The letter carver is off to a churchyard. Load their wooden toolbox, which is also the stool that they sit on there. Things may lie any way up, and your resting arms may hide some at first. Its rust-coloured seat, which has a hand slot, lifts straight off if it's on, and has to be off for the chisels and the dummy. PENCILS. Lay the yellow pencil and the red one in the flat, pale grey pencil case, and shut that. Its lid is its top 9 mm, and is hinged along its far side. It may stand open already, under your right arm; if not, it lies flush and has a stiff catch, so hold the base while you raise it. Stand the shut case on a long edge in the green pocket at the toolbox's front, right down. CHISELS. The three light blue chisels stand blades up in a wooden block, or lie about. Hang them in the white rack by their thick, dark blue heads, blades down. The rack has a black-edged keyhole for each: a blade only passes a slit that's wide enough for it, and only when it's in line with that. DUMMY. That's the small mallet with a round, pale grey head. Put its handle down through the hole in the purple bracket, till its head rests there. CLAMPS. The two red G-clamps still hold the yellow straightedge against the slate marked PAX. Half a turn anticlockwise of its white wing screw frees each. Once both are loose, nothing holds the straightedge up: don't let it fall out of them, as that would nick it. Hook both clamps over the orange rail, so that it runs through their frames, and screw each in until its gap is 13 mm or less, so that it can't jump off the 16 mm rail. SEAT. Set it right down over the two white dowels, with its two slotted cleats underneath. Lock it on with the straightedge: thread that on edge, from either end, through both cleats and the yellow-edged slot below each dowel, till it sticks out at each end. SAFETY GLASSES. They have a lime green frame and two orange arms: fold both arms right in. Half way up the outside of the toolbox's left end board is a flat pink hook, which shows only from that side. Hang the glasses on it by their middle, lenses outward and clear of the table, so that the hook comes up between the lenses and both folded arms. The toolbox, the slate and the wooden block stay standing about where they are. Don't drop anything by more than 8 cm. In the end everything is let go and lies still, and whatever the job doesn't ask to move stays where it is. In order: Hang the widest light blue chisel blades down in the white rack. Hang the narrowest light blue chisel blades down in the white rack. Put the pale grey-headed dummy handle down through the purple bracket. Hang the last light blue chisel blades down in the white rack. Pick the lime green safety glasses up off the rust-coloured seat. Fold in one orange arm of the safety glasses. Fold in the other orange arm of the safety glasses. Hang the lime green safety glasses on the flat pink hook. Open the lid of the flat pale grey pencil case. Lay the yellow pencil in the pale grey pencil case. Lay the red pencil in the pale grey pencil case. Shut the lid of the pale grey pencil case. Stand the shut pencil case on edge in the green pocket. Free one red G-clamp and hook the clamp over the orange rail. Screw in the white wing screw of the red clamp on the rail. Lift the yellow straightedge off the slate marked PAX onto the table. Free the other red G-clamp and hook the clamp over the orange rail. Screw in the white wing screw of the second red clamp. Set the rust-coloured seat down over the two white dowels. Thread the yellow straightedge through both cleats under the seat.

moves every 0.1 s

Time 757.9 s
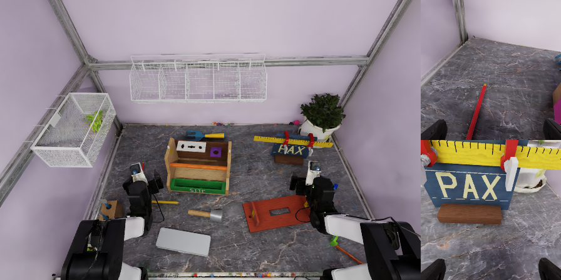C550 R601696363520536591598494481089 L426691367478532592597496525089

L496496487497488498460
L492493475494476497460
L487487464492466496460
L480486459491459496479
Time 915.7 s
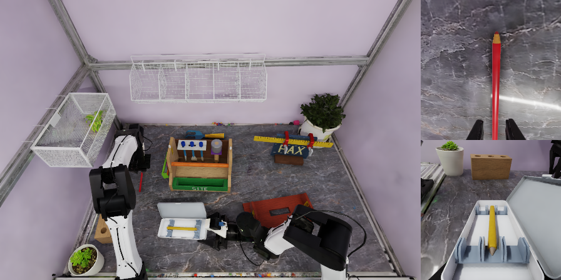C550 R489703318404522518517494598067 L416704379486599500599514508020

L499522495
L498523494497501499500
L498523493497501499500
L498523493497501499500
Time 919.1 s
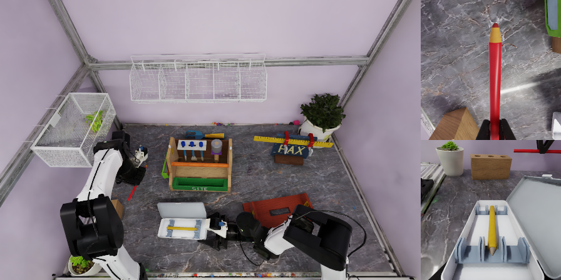C550 R489702318404522518517494598067 L423685354503600507594500465007

L536476448512552492493
L540481450514553493493
L542486451514554494493
L547492453515554495493
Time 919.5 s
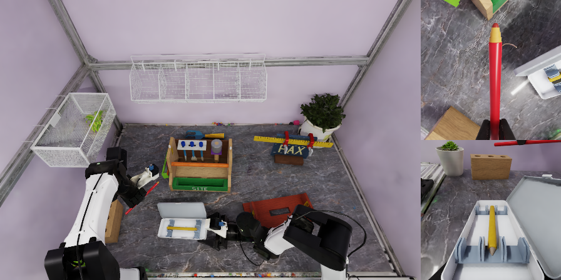C550 R489702318404522518517494598067 L434680337514598512566500425007

L552496455515554495493
L556500455516553495493
L557501457516552495493
L554509463515546495493
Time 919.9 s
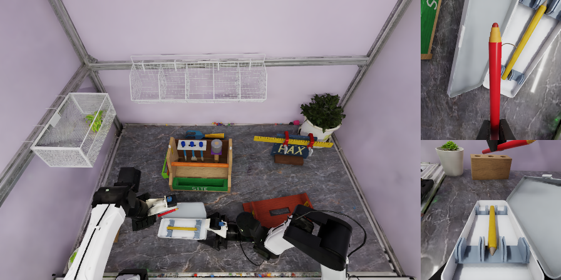C550 R489702318404522518517494598067 L450682321524596514519509402007

L550515470514540495493
L539527484511526495493
L531532498508514495493
L522526509507505495493
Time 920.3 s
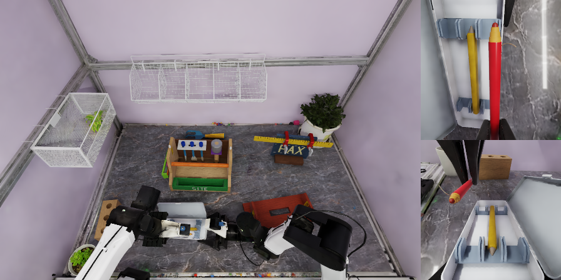C550 R489702318404522518517494598067 L462692311529595510490513401007

L517516514507501495493
L512504515507499495493
L509498512506499496493
L507496509505499496493
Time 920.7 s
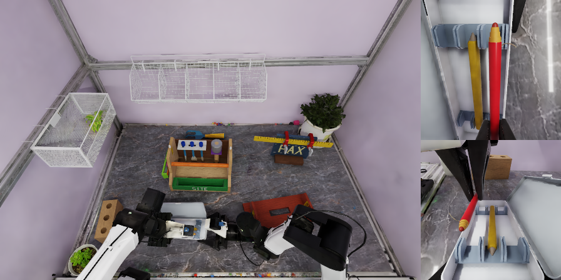C550 R489702318404522518517494598067 L464695314531594513490517402007

L506497506504500497493
L505497504503500497493
L505497504502500497493
L504497503502500497493
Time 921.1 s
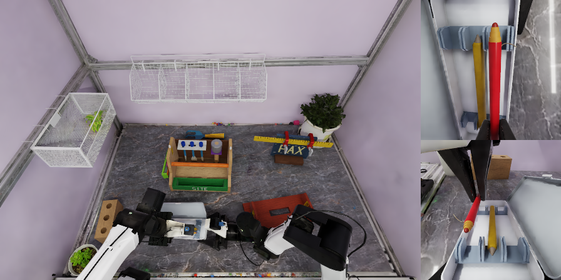C550 R489702318404522518517494598067 L464695315531594515490518402007

L504497502
L503498501
L502498500
hold
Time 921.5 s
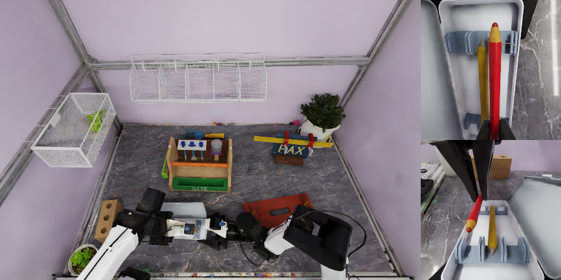C550 R489702318404522518517494598067 L465695315533593516491520402007

hold
hold
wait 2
L501505500
L503509500
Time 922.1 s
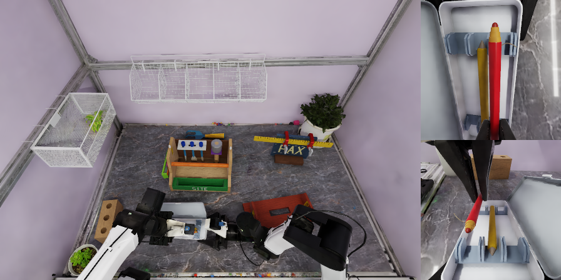C550 R489702318404522518517494598067 L465695315534593515491520402007

L504512500
L504508501
L504507503
L503507504
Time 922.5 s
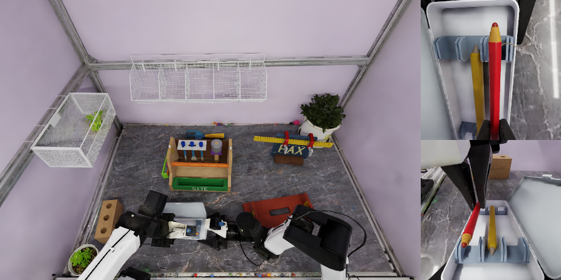C550 R489702318404522518517494598067 L467697314534593515490520402007

L503510503
L503511503
L503509504
L501506504
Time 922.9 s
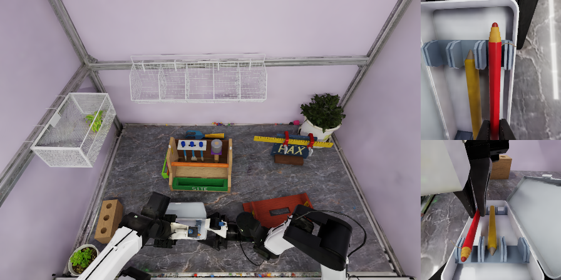C550 R489702318404522518517494598067 L468700314535593515490519402007

L499504504
L498503503
L498503502
L498503502
L498503502
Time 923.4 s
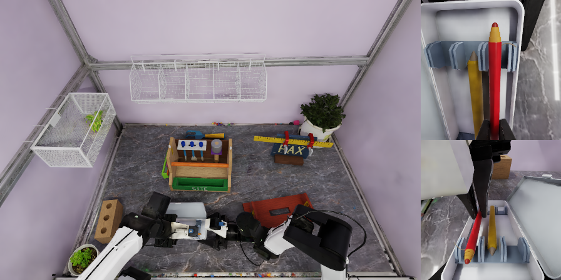C550 R489702318404522518517494598067 L468700315535592515491520402007

L498503502
L498502501
L498501501
hold
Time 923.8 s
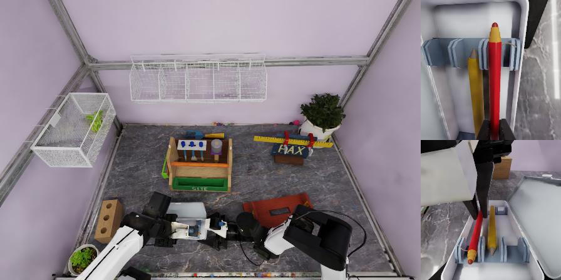C550 R489702318404522518517494598067 L468701315534593516491520402007

hold
hold
hold
L500500500500500500514
L500500500500500500507
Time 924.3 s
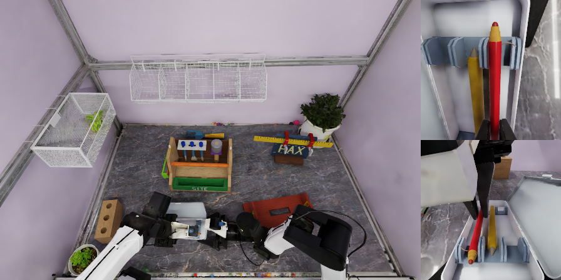C550 R489702318404522518517494598067 L468701315533593516491520402012

hold
hold
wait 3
L496490500
L491480500
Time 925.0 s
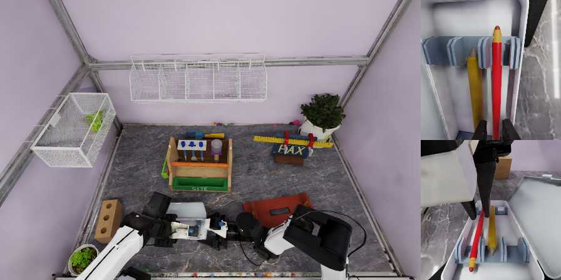C550 R489702318404522518517494598067 L467701315533593515491519402014

L488470499
L488462501
L493471498
L498483494499503499500
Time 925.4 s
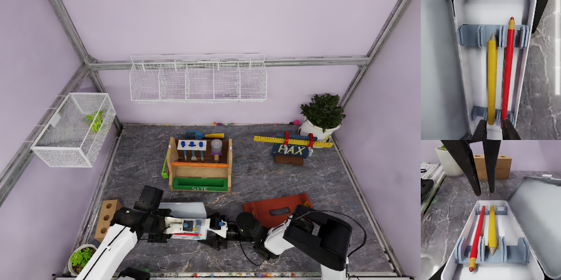C550 R489702318404522518517494598067 L463693316531593517493521402014

L502492492498503498500
L503492495499502498500
L503492498500502498500
L504491499501502497500
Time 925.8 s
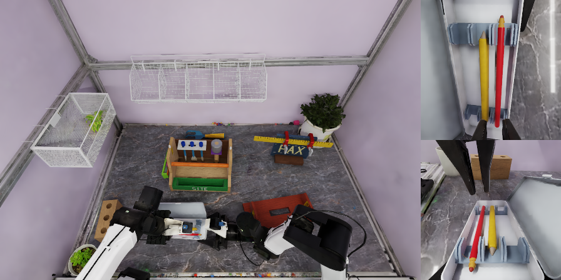C550 R489702318404522518517494598067 L463693315531594515492518402014

L503492500501502497500
L503494500
L502497501
L500499501
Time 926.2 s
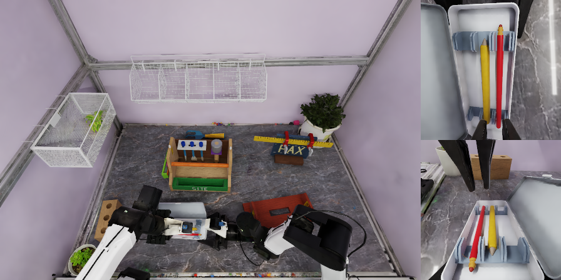C550 R489702318404522518517494598067 L464691315534593515490519402014

hold
hold
hold
hold
L496488504495502496493
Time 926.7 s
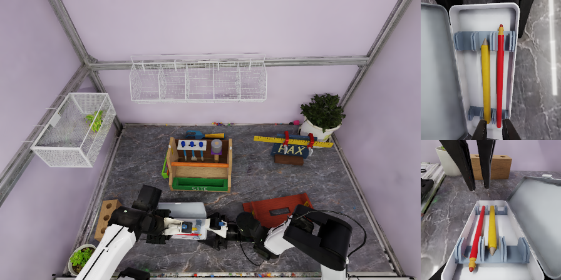C550 R489702318404522518517494598067 L464690315534593515490519402011

L493476509490505490493
L493470520489507487500
L499474523488510485500
L504486512489510488500
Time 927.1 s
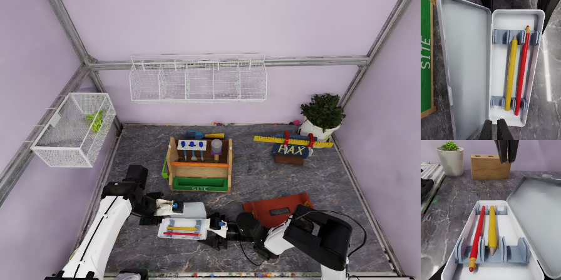C550 R489702318404522518517494598067 L460682326543590506491511401004

L509492515493508490500
L511498520496506492500
L511501528496504493500
L511503534497503494500
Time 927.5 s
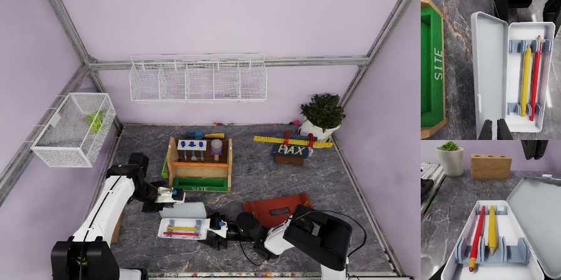C550 R489702318404522518517494598067 L462681334550587500486508401004

L511504536498502494500
L510504535499501495500
L509504523499501496500
L510511510499501497500
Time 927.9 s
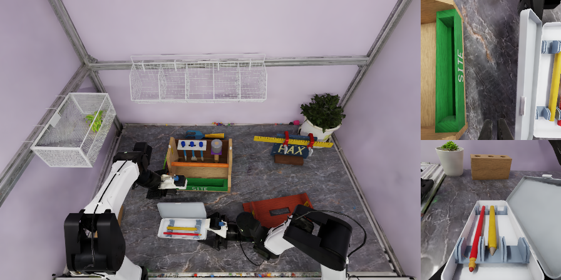C550 R489702318404522518517494598067 L464682345553585500486509401004

L511516501
L512520499
L511523496496500499500
L509522496496500499500
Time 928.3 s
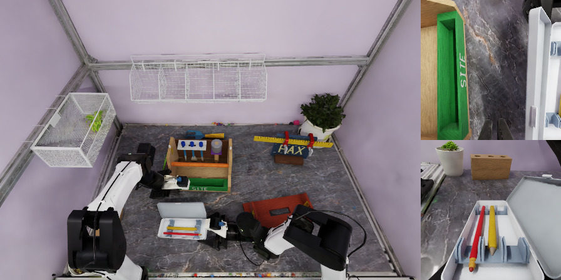C550 R489702318404522518517494598067 L467685347554584501485511402004

L508520496496500499500
L506517496496499499500
L506517495495499499500
L506517494495499499500
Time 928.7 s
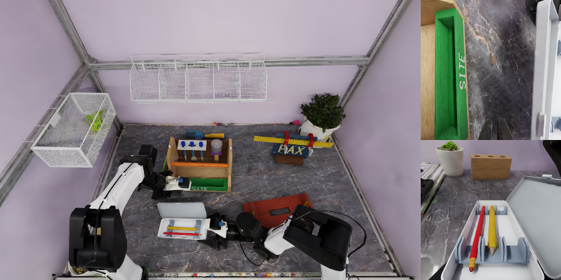C550 R489702318404522518517494598067 L467687347554584501485511402004

L507519492495500499500
L507518492495500499500
L506515492495500499500
L505512493495500499500
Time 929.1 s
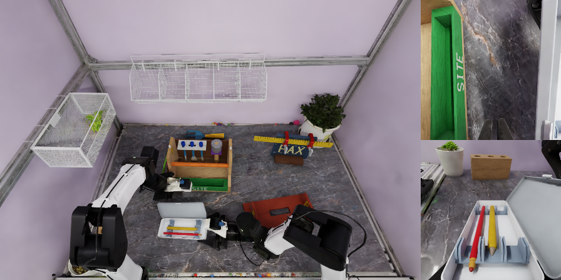C550 R489702318404522518517494598067 L468689347554584501485511402004

L504510492495500499500
L504510491494500499500
L504510491494500499500
L504509492495500499500
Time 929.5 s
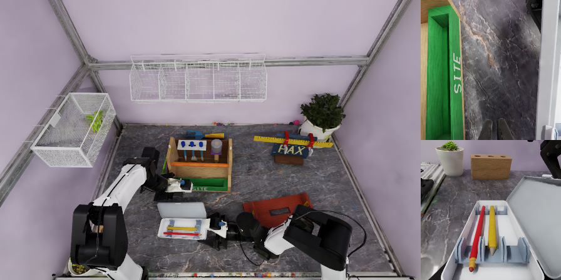C550 R489702318404522518517494598067 L469691346555584499485509402004

L503506495497500500500
L501502498
hold
hold
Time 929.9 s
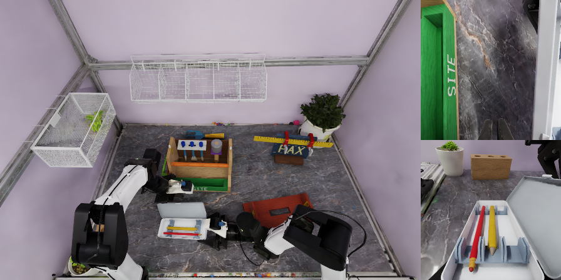C550 R489702318404522518517494598067 L469692345555584498485507401004

hold
L497497492
L493494483500499500500
L490489470
L489482462
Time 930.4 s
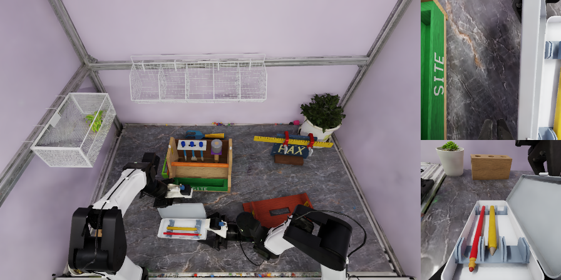C550 R489702318404522518517494598067 L468692340555584497486505401004

L491482470
L493488466501501501500
L493495462500501502500
L494498464
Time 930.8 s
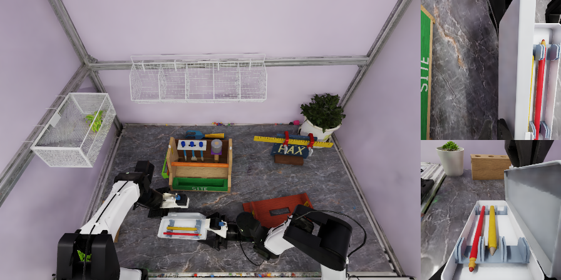C550 R489702318404522518517494598067 L466689329555584497486506401004

L495503464501501505500
L497508468502501508500
L497513469502501509500
L498514479503500508500
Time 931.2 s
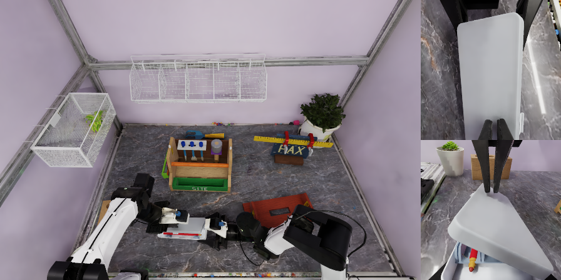C550 R489702318404522518517494598067 L466692318552585496484505401004

L497515490503499507500
L497515495503498505500
L498513499503499505500
L497511499503499505500
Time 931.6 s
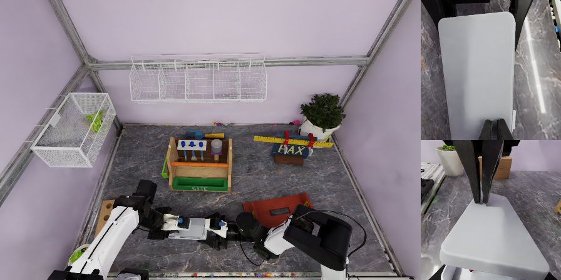C550 R489702318404522518517494598067 L467695315551586497485506401004

L497511499502500505500
L497511500502499504500
L497510502502499504500
L498509504503499504500
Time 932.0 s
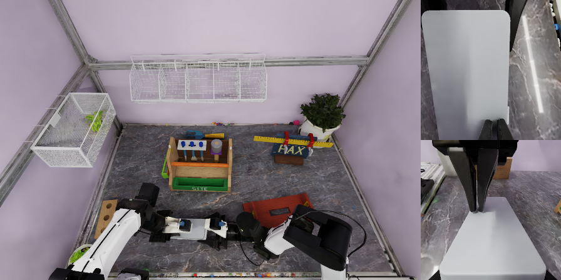C550 R489702318404522518517494598067 L467698314550587496485504401004

L498508505503500503500
L498507504503500503500
L498507504503500503500
L498507504503500503500
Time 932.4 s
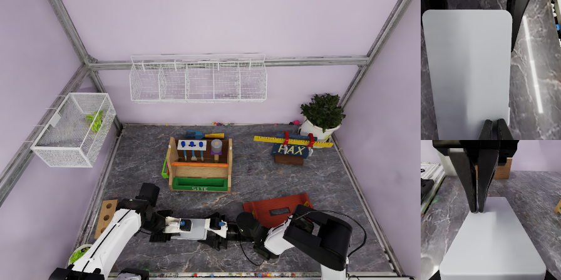C550 R489703318404522518517494598067 L468698314550587496486504401004

L497507504503501503500
L497507504504501503500
L498507504504501503500
L497507504504501503500
L497507504503501503500
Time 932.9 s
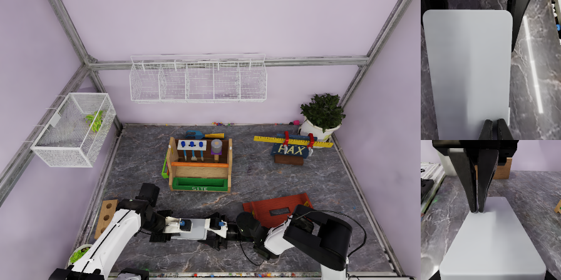C550 R489703318404522518517494598067 L468698314550587497486504401004

L498507504503501503500
L498507504503501503500
L488488506504501504540
L479469507504501504540
R507486512490511506490 L486453521507504506528
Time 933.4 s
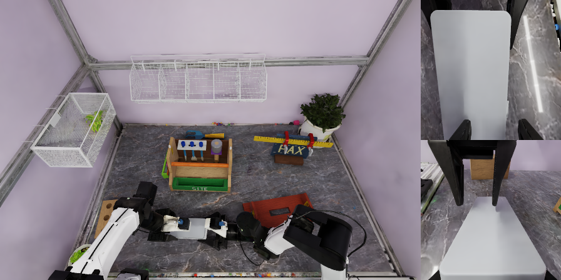C550 R490703318404522519518495598067 L465694316550587499487506401044

R514473525479522512490 L497445531509508507507
R521461534471528520490 L510449533508512508500
R523451539467531526490 L513455533506512509500
R524449543465531531490 L514456535507511511500
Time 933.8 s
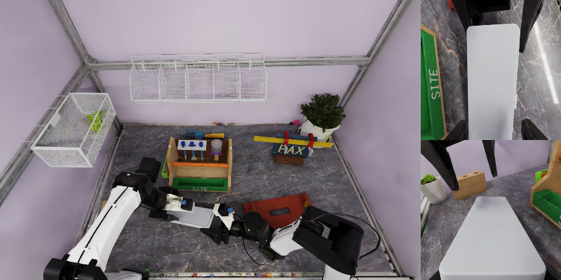C550 R495695325408514537540523589067 L471677329547588502476514404049

R525451542464531534490 L514455537509511512500
R526453541463529536490 L515456537513512513500
R527454540463528537490 L515457537516512515500
R528455540464526540490 L517459537521514517500
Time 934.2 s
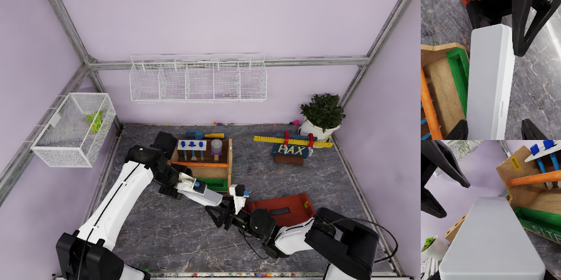C550 R501684334420502559547564561067 L481662341540591507462524411049

R528455540465524542490 L519458538525515519500
R522465533472518535490 L520462540528516521500
R517470526480513528490 L519464544530516522500
R510480516488508518490 L509483536523510517500
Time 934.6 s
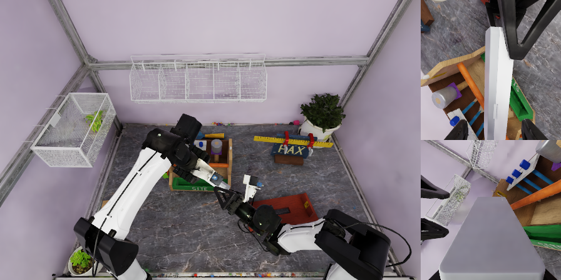C550 R506676341432496573532588535067 L493651351531592525442539428049

R505487510493505511490 L500500527515505513500
R503491506497503506490 L492505516509501509500
R501491505499502504490 L492502513507500506500
R501491504500502503490 L494499512506499504500
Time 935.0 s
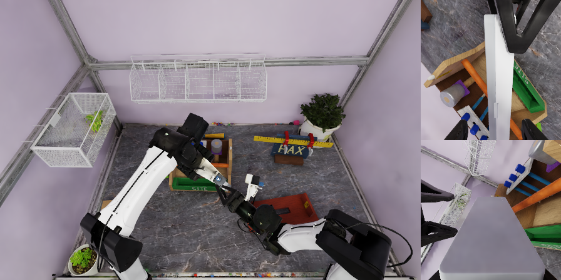C550 R507675341434495575527592530067 L494652353526592529437539433049

R501491504 L494498511506499503500
R500492503 L495498510505499503500
R500494502 L495498509505499503500
R500497501 L496497507504499503500
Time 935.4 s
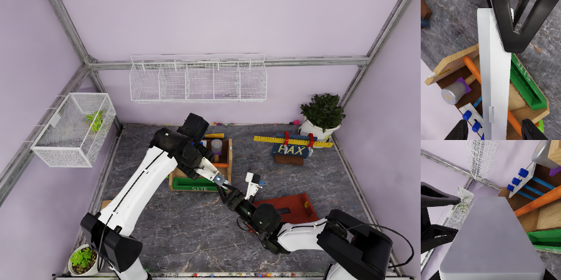C550 R507673342435494576526592530067 L493652354525592531437540434049

L497498505503499502500
L498498503
L500498502
hold
